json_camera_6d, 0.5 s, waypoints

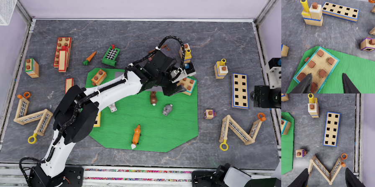R 401 8 707, 3 -3 100, 100 2 -3, 61. L 164 -38 859, 74 13 66, 19 90 -40, 52. Camera 863, -2 -38 -93
{"right": {"position": [0.401, 0.008, 0.707], "rotation": [0.015, -0.999, -0.032, 1.000, 0.016, -0.026], "gripper": 0.061}, "left": {"position": [0.164, -0.038, 0.859], "rotation": [0.645, -0.421, -0.638, 0.194, 0.898, -0.395], "gripper": 0.052}}

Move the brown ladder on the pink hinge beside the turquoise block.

{"right": {"position": [0.401, 0.008, 0.707], "rotation": [0.015, -0.999, -0.033, 1.000, 0.016, -0.027], "gripper": 0.063}, "left": {"position": [0.035, -0.181, 0.908], "rotation": [0.566, -0.550, -0.615, 0.421, 0.834, -0.358], "gripper": 0.057}}
